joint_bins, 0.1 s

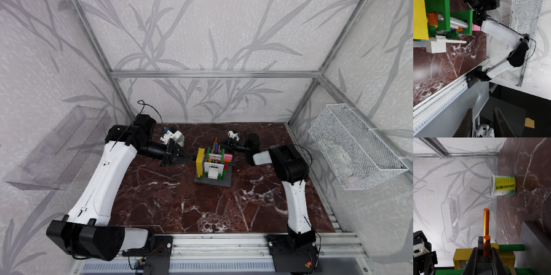R joints 16 136 72 62 -62 90, 468 -23 116, 22 97 -2, -2 -1 -100, 16. L joints -7 83 91 -85 60 -14, 236 127 330, -1 -87 -49, -1 -49 87, 23. Camera -51 61 800, 64 -1 -77, -1 -100 0

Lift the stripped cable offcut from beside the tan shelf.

128 128 128 128 128 128 118 128 128 128 128 128 128 61
